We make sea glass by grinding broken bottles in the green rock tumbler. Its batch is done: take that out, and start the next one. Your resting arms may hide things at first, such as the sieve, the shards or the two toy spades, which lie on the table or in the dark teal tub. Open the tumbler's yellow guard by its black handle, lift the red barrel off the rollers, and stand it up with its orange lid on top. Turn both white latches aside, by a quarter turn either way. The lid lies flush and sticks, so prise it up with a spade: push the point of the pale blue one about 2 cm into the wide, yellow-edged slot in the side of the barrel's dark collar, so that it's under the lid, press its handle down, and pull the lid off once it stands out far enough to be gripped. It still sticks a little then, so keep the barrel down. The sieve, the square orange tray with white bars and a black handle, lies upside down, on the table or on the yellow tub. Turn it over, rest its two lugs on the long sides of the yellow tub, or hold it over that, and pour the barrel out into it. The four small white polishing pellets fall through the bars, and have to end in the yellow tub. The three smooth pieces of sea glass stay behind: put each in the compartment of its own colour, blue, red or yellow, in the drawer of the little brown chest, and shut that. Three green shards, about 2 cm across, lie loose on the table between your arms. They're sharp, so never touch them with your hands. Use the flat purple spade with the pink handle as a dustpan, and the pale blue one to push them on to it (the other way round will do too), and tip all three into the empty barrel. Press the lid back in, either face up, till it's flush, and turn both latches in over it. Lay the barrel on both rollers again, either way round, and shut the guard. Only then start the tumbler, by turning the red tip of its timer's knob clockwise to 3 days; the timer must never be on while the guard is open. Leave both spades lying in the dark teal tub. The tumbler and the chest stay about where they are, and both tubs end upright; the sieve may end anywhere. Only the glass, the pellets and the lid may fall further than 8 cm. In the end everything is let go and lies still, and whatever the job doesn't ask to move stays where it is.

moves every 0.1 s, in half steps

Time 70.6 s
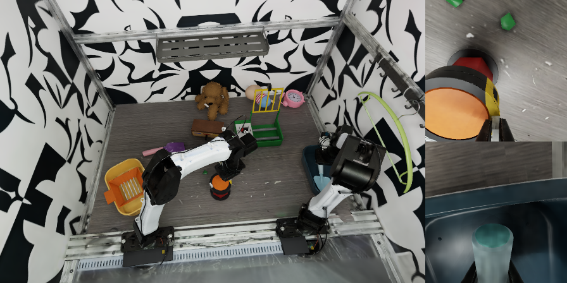C557 R625731373501598519600500490023 L517710344501600501586499551006

L498508496
L498508496
L498508496
L498508496
L498508496
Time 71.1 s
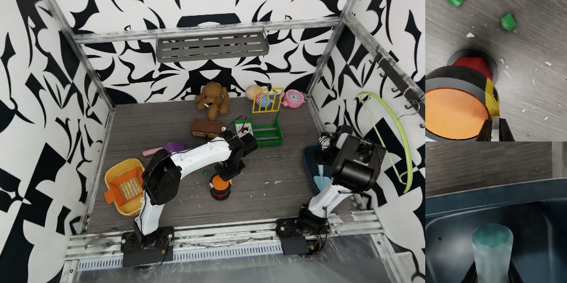C557 R625731373501598519600500490023 L517710344501600501586499551006

R500472500 L498508496498500504517
R500446500 L498508496498502504517
R500422500 L500504498498502502511
R496416496
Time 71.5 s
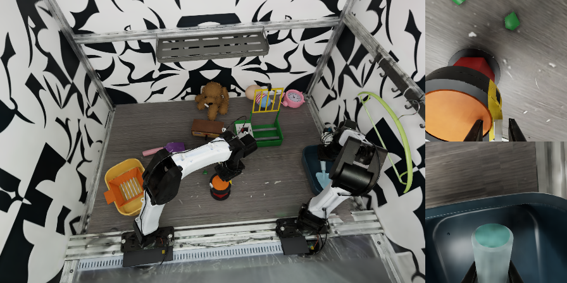C557 R626723375503598521600500490023 L516711344500600500585500552022

R493440487
R489446481494500504490 L500484500
R489442479492500503490 L500470500
R491452485 L500464500
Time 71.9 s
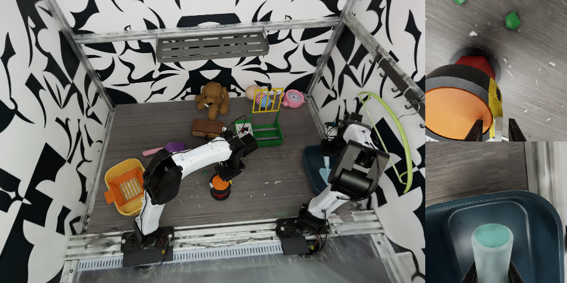C557 R626713375502598521600500490023 L517710344500600499585500552022

R493468487 L500464500
R493492485 L498468500
R493502485 L496470498
R497500492 L498472500
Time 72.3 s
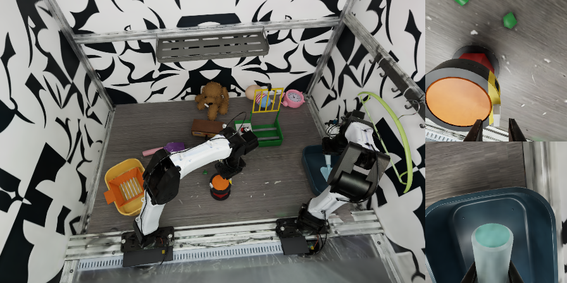C557 R625711374502598520600500490023 L517706344500600499585500552022

R498500494 L498480500
R498500496 L498484500
L500488500
L500488502
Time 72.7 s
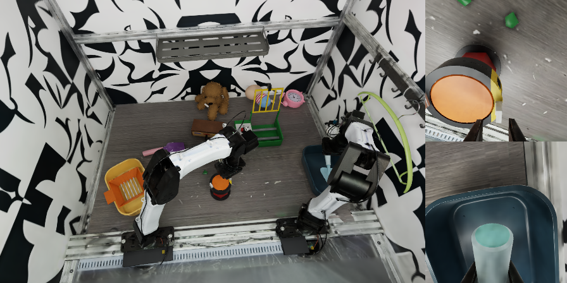C557 R625711374501598519600500490023 L516706343499600499585501552022

L502488502
L502488502
L502490502
L500494502
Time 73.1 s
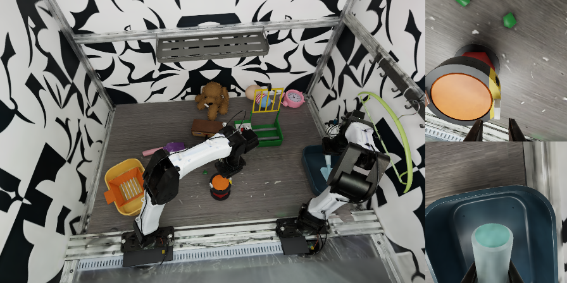C557 R625711374502598520600500490023 L517704344500600499585501552022

L498496500
hold
hold
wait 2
R476504500500512502490 L496476494512504503510
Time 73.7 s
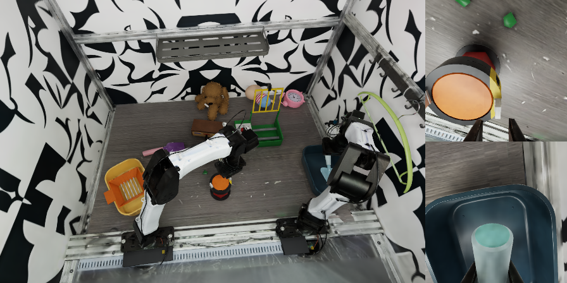C557 R625711373502598519599500490023 L516704344500600499586501551024

R450504504500524502490 L493456489524508506510
R425502509500538502490 L489440485535512509517
R419500514502548502490 L485426483545514509512
R445500510502544502490 L482436493540508507506
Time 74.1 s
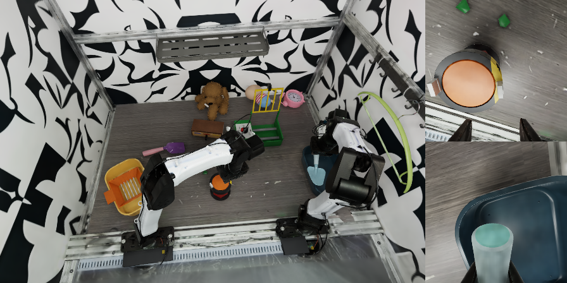C557 R612711374503598518598501479023 L517698339497599513590497543043

R449500508502548504490 L474452496539506509509
R443500508500552504490 L472466498541506513509
R451498507500544502490 L474476500537502511505
R441498506500546502490 L480474499542506507509
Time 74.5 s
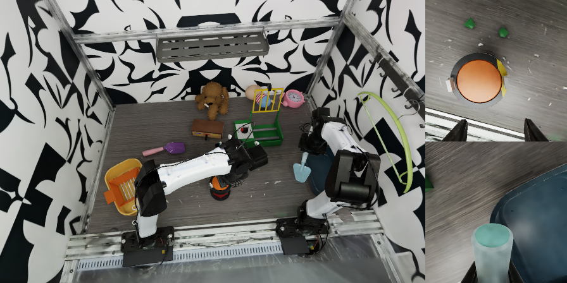C557 R602711376504598518592503462023 L515694336493596528593497536053

R439498506500552502490 L480474499546506505509
R454498505500544500490 L484476505540504503505
R443496508500546502490 L492476503544504501508
R441496512500552502490 L492478505548506501508
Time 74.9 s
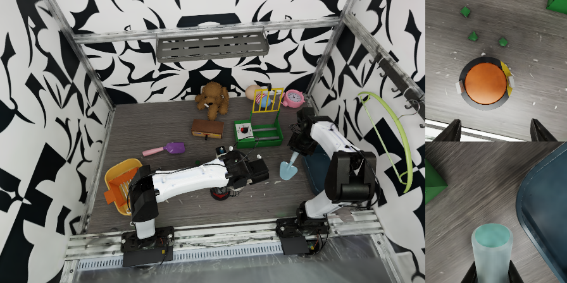C557 R592711375506599516584503445023 L513692333490589544596496529065

R453496513500546500490 L490482505540504501505
R443500516500546500490 L492480503544506499509
R441502516498552500490 L492478503548506499508
R453502515498544500490 L490482505542504499500
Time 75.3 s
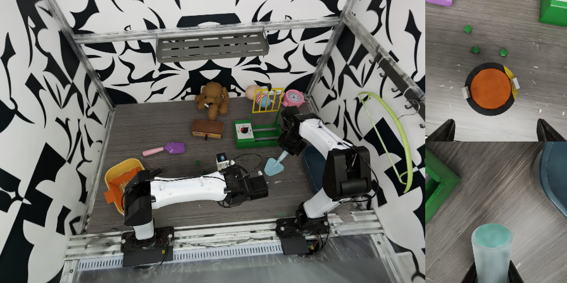C557 R581711376508599515572504431023 L511693331490580559598497521075

R443506516500546500490 L494482502544506499506
R441512514498550500490 L492482503548508497506
R453512515498544498490 L490482505542506497500
R443520514498544500490 L494490500542508495505
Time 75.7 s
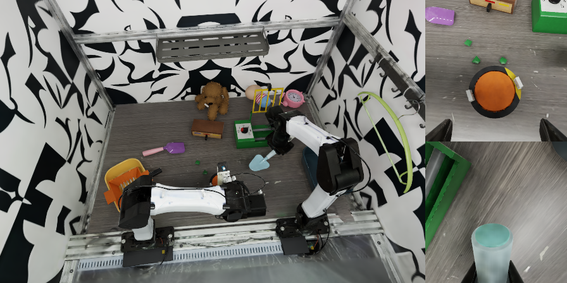C557 R571713377509599512559505419023 L510694328491569571599499514081

R443526514498548500490 L496496500546508495505
R449526514498542498490 L494500502542506495500
R445540514498540498490 L496508498542508495500
R451550515500542498490 L498518500542508495500
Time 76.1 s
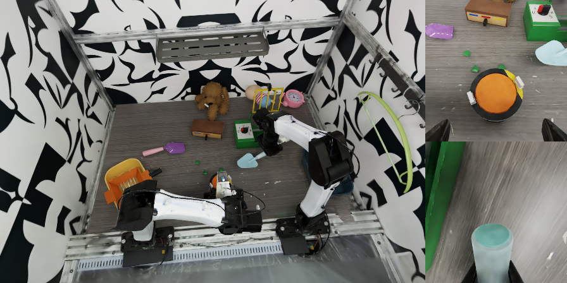C557 R562717377510599509543503410023 L508697326494557582600500508085

R449556518500540498490 L496528498542508497500
R461554519502532498490 L500548496540508497500
R474546522504524498490 L502562496538508497500
R484538521506518498490 L500568498536508495500
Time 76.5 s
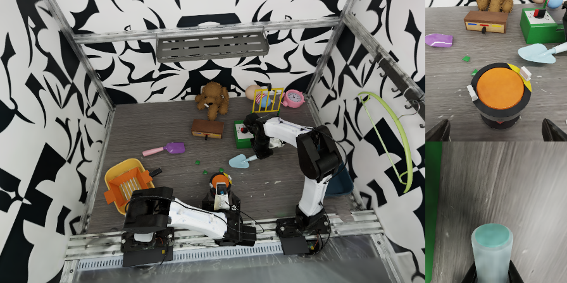C557 R556725378511599507531503405023 L507707324496543590600504503085

R491532515504512498490 L504546500531506492500
R495532510502506498490 L506534500525506490500
R502532504 L506528500523506488500
R504534500496502494490 L502530500521506491500
